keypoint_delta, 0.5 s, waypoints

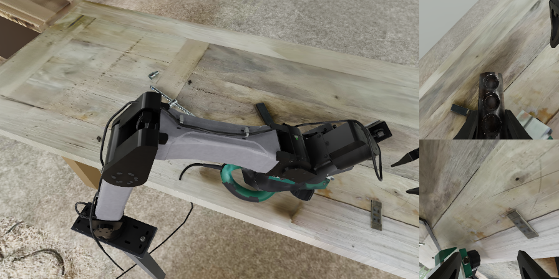R 473 585 306, -30 92 24, 37 34 -86, 66. L 283 497 352, 58 48 65, 44 48 -75, 32. Camera 705, 0 81 58, 100 0 0

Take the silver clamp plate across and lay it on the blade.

R471458487517467550481496543 L530499491514486487552514441
